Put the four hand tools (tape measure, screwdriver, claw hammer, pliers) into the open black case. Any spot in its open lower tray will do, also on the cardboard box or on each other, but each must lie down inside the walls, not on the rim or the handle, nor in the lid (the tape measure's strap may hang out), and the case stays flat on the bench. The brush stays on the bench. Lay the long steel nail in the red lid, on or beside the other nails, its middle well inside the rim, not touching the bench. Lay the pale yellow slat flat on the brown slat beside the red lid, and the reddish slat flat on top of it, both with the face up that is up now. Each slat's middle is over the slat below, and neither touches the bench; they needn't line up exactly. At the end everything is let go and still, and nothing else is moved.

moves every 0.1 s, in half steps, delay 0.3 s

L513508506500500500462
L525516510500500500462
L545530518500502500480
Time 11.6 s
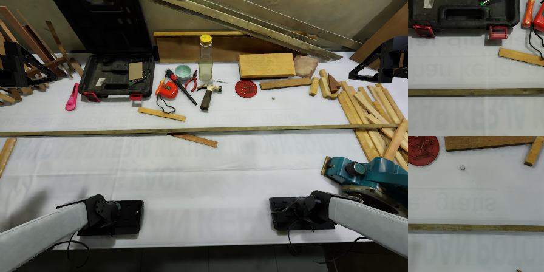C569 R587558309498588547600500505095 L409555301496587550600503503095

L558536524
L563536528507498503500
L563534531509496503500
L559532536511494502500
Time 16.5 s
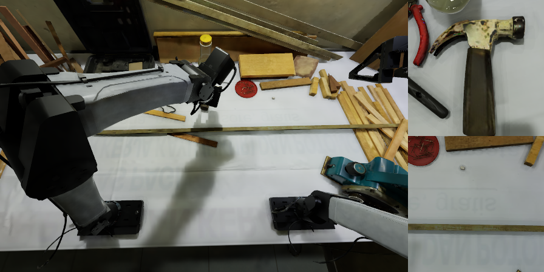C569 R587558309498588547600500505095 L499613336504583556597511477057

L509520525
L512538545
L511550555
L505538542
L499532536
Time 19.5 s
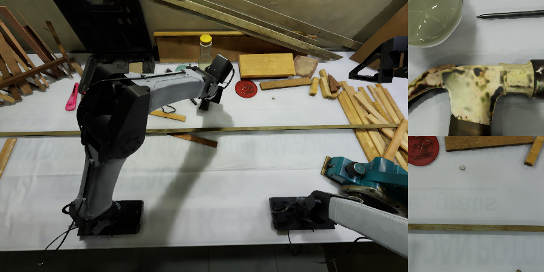C569 R587558309498588547600500505095 L503631352504583555597510477057

L501502502500500500461
L504490507500500500479
L514480507499502498488
L514480507499502498488
L513482506502502496488
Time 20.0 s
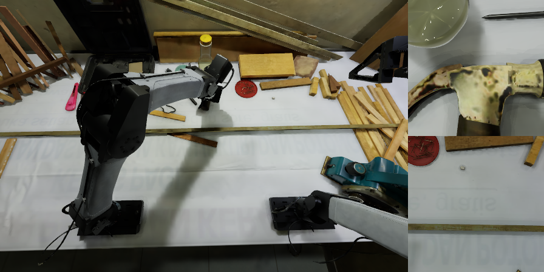C569 R587558309498588547600500505095 L502631352503583555597511478031

L512484507
L513484506504502495490
L508468502504502495490
L506454498504502495490
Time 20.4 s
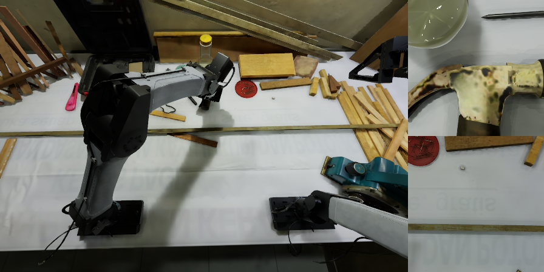C569 R587558309498588547600500505095 L502630352502584554597512478031

L506454498505500497490
L506456498
L506456498
L506456498
L504456500
L504456500
L503456501
L503458501
L503460505507500496490
L506462513508500495490
L510468515510500494490
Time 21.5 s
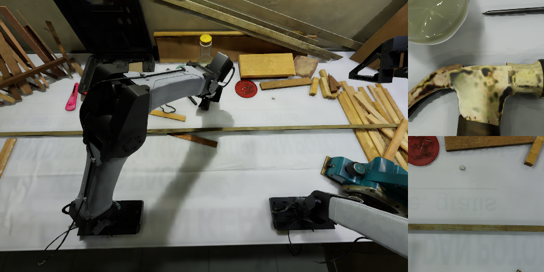C569 R587558309498588547600500505095 L501630351502585552597512477031

L509478513508500495490
L508488512507500496490
L506494510505500497490
L505496508
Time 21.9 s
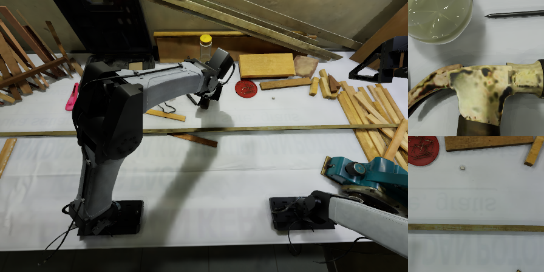C569 R587558309498588547600500505095 L501626351502585553597512477031

L504498507
L503500505
hold
hold
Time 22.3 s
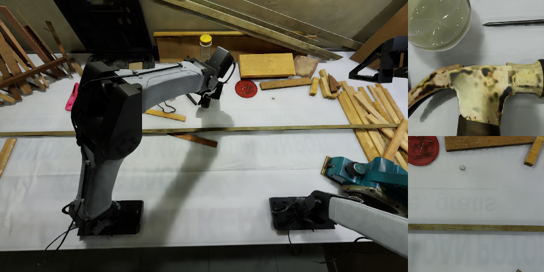C569 R587558309498588547600500505095 L502625352503584554597511477031

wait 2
L498486501
L498470501
L484448498
L470434493
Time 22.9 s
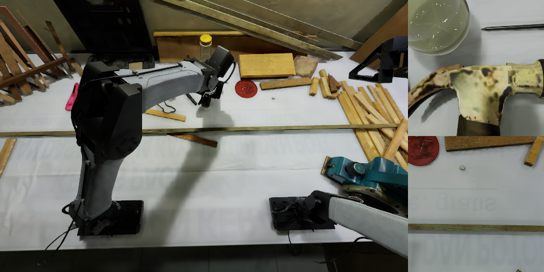C569 R587558309498588547600500505095 L502624352504583555597510477031

L442442487
L418450491
L397474492
L390498492495502503490
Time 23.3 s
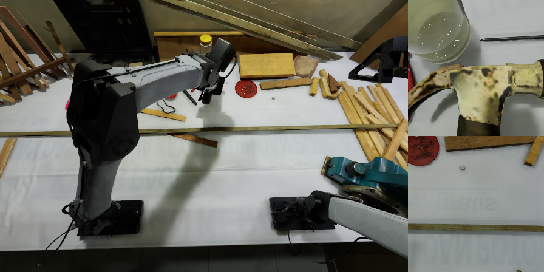C569 R587558309498588547600500505095 L502618353505583556597510477031

L399516494495504503490
L410518494494508502490
L420512497497508499490
L422504500499510498490
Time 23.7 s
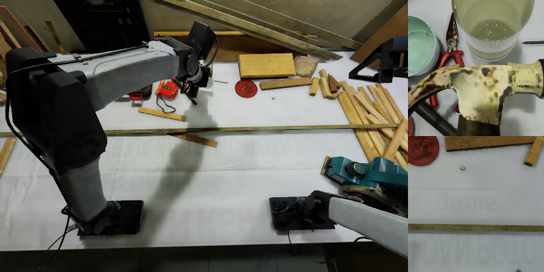C569 R587558309498588547600500505095 L487610353503582557597511479031

L418500503501508497490
L418500505501508497490
L418504505500510496490
L421508506498510497490
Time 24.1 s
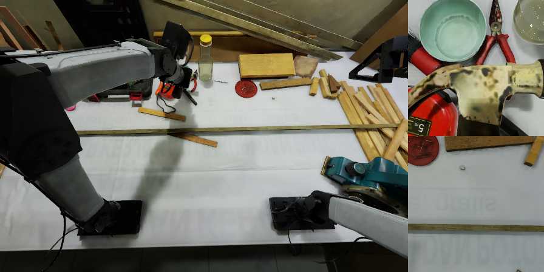C569 R587558309498588547600500505095 L472611353503583555597512478031

L421510506498512497490
L423512507498512497490
L425512505498512497490
L426510507498512497490
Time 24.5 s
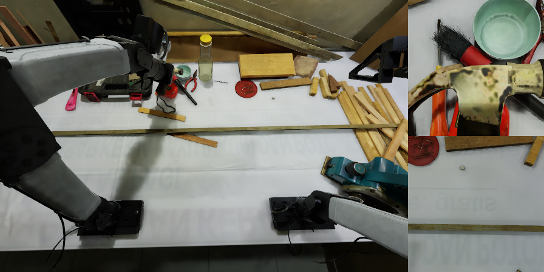C569 R587558309498588547600500505095 L456609356503583556597512478031

L429508508500512496490
L429508508498514494490
L429506512498514494490
L430506514500514493490
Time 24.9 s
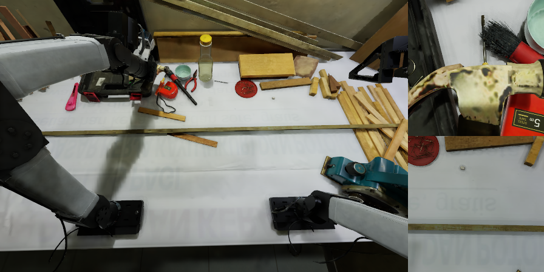C569 R587558309498588547600500505095 L441609359502583556596513477031

L432504520500514493490
L436510522497514492490
L437520524495514492490
L438536521492514491490
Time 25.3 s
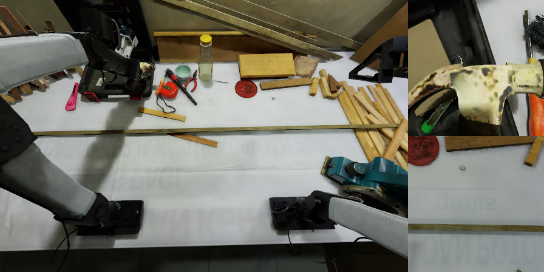C569 R587558309498588547600500505095 L426608361503582557596514476031

L437550517487514491490
L438552514486514490490
L440548517486514490490
L441544519488516489490
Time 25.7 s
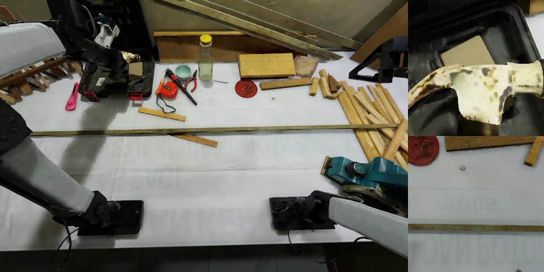C569 R587558309498588547600500505095 L412603367503579561596516475031

L443542522490514488490
L445546521489514486490
L447552522489514486490
L447558522487514484490
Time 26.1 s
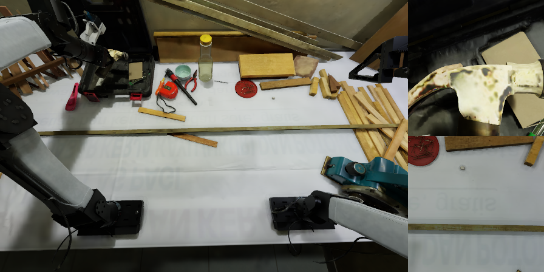C569 R587558309498588547600500505095 L397604372502580560595517474031

L459564517486514483490
L467568512486512483490
L488576503485512481490
L500580500485512481490
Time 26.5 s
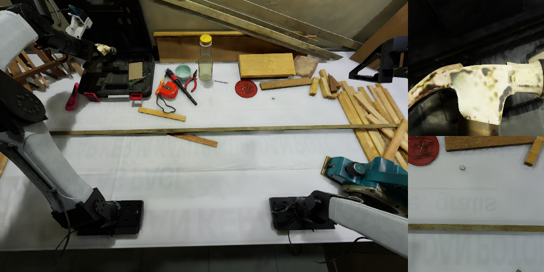C569 R587558309498588547600500505095 L384603379502579561595519473031

L517586496487512480490
L526588495488512482490
L529584493490510480490
L527584494491508482490
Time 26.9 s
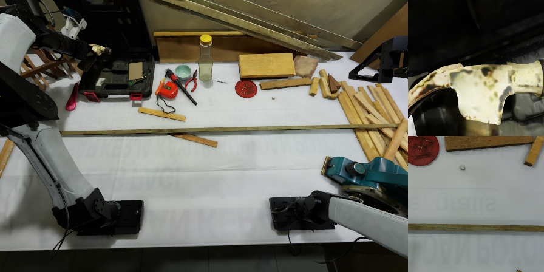C569 R587558309498588547600500505095 L376607382502580560594518472031

L527584497493508481490
L526580500494508483490
L526572500494508483490
L526572500494508483490
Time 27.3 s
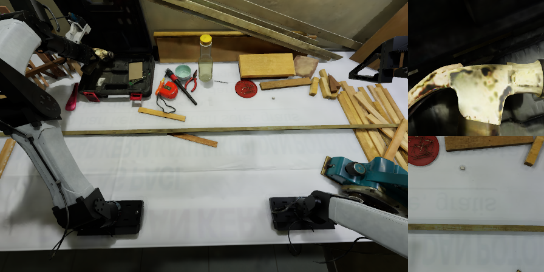C569 R587558309498588547600500505095 L377611382503581558594517471031

L528574499494508483490
L529576498494508483490
L530578495493508481490
L528572496493508481490
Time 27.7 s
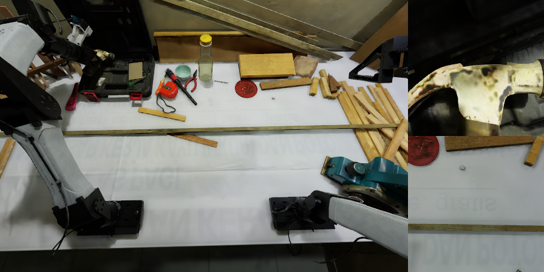C569 R587558309498588547600500505095 L376613382503581559594518471031

L528562496494508483490
L528560496494508483490
L528560496494508483490
L527560494494508483490
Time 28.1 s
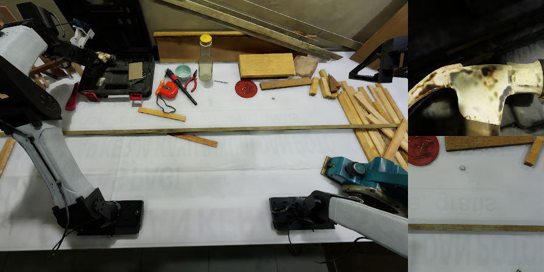C569 R587558309498588547600500505095 L376615382503581559594517471031

L529562493491508482490
L526558493492508484490
L522542493494506487490
L516518495496504491490
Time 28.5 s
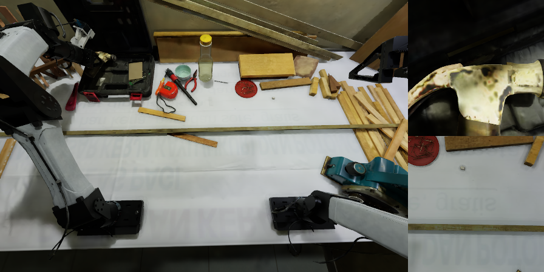C569 R587558309498588547600500505095 L377617383505581559594516470031

L511512495497502495490
L508510495
L508512495
L508510495
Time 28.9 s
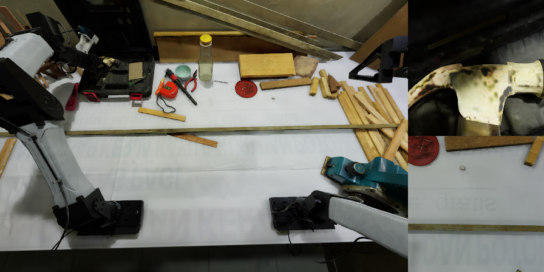C569 R587558309498588547600500505095 L378621382509581558594512468031

L508510495
L508510495
L508510495
L508510495
L507510496
L507510496
L507510496
L506510494
L506510494
L506510494
L507508496
L506508494
L506508494
L506508494
L506508494
L502496499496500498527
L499482503496500498527
L495480503497500499519
L478474502500496504500
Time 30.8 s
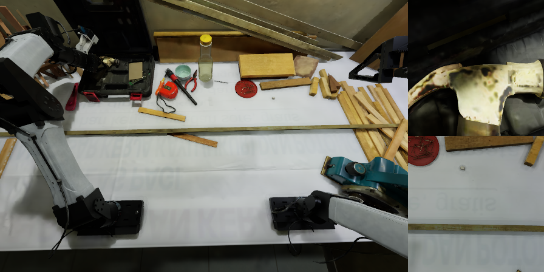C569 R587558309498588547600500505095 L378621382510581558594511468034

L469464496503494508500
L467454497504494509500
L472434497505494508500
L475414497506494510500
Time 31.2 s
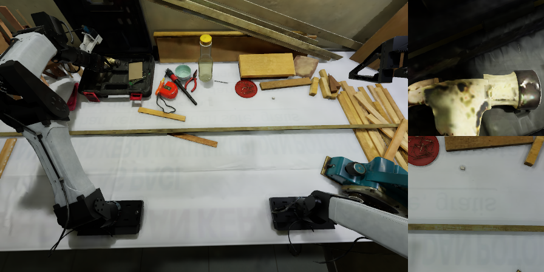C569 R587558309498588547600500505095 L382622383515582556594506465057

L495410492506492510500
L517408486506490510500
L540420477506488510500
L545414485512484511500
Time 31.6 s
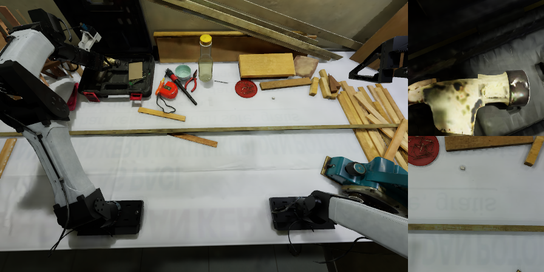C569 R587558309498588547600500505095 L383619382517582555593505465057

L539414494517480515500
L530422502521476515500
L523432502521472515500
L523438502521470515500
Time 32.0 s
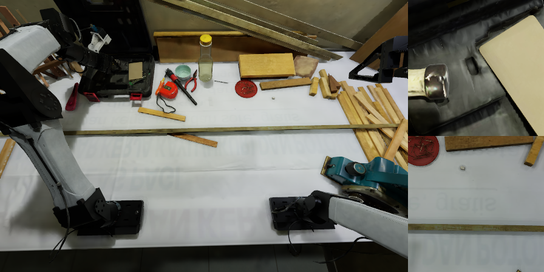C569 R587558309498588547600500505095 L398618376521584549593498464057

L523436506523468514500
L525432510525466513500
L526430512526466512500
L525430513528464510500
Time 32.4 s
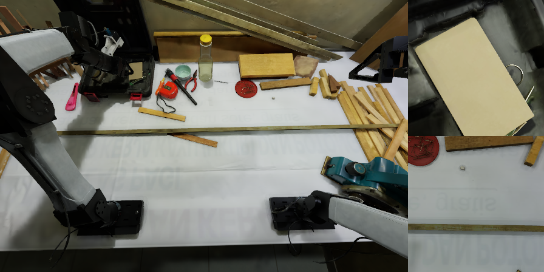C569 R587558309498588547600500505095 L412618371520585550595496468057

L525432513527462509500
L525434513527462509500
L528434513528460506500
L528434513528460506500
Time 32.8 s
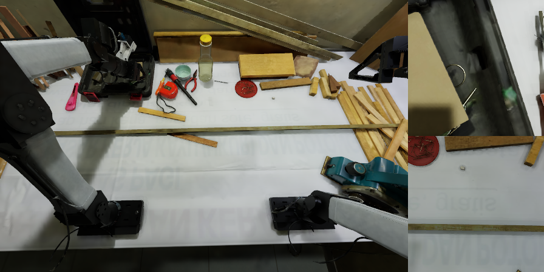C569 R587558309498588547600500505095 L426619366517584552597495476057

L528434513528460506500
L527432516529458505500
L527434516528458503500
L529434515528458503500
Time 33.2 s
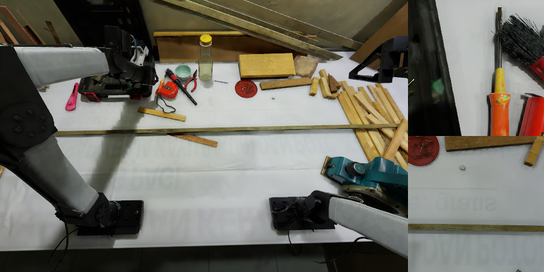C569 R587558309498588547600500505095 L440620362514583554599493484057

L530434517528458503500
L530434514528458503500
L530434514530458502500
L530436514529458500500
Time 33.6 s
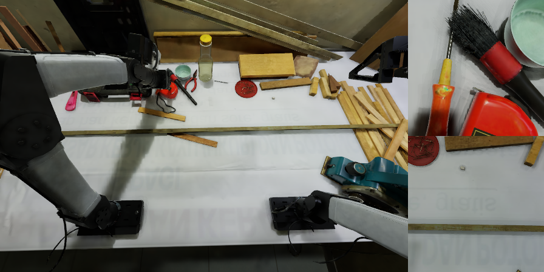C569 R587558309498588547600500505095 L454621358511582556599491494057

L530438517527460502500
L531440518527460502500
L534444519525462503500
L533448522525462503500
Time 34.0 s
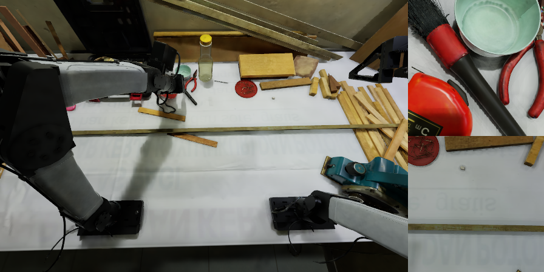C569 R587558309498588547600500505095 L468622354507580559599489502057

L508456528522466505500
L493464526519468507500
L486466526517470508500
L490462528517472508500
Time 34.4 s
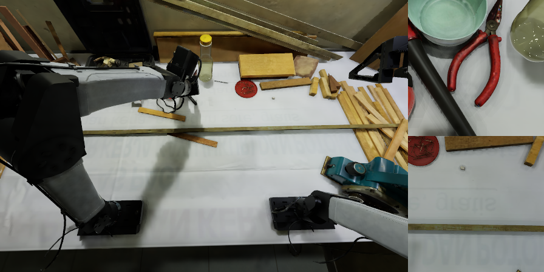C569 R587558309498588547600500505095 L481619350505577563599486509057

L492460529518476510500
L497460525518478510500
L491462527518480510500
L482462531518478510500
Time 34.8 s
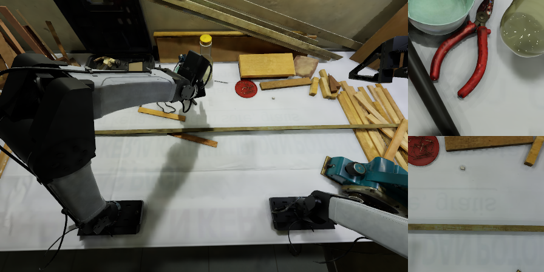C569 R587558309498588547600500505095 L486620349502577564598485515057

L477460534518480510500
L478460536518480510500
L481458534518480510500
L483460532516482511500
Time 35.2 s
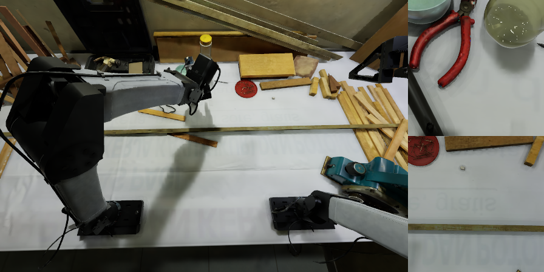C569 R587558309498588547600500505095 L491621347502577564597484516057

L477460531516482511500
L469460534516482511500
L463460535516482511500
L464458537518482510500
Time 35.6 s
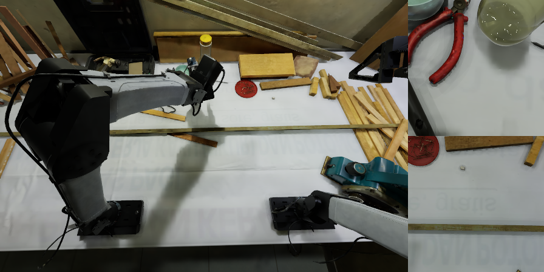C569 R587558309498588547600500505095 L493621347501577564597484517057

L466458539518484510500
L466458539518484510500
L469462534515486509500
L473472525513488509500
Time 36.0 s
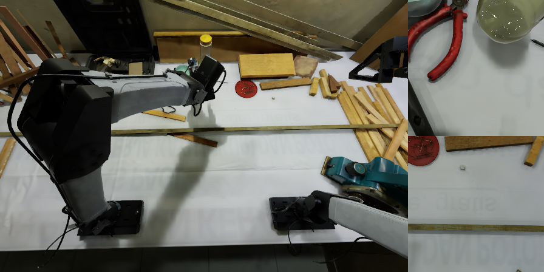C569 R587558309498588547600500505095 L493621347501577564597484518057

L472484516508490509500
L478494510505492508500
L486496504503496505500
L496498500
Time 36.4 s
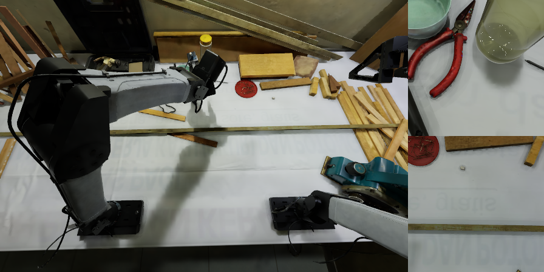C569 R587558309498588547600500505095 L492617350497573568597485521057

hold
hold
hold
L498510511498502501470
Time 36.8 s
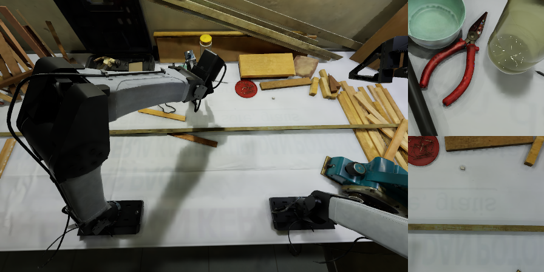C569 R587558309498588547600500505095 L490616351493571570596487523057

L493518526498502501470
L488534548498502504484
L487548565498504504500
L493552566498506504500
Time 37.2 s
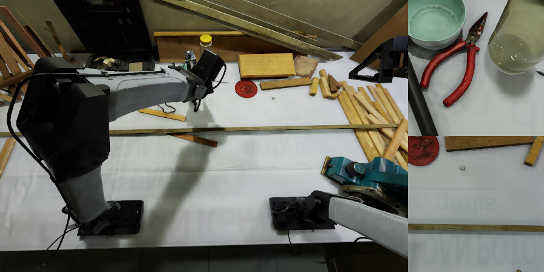C569 R587558309498588547600500505095 L490616352492571570597488523036

L499548558498508501500
L509528540500510500500
L514520534501510497500
L517516530501508494500
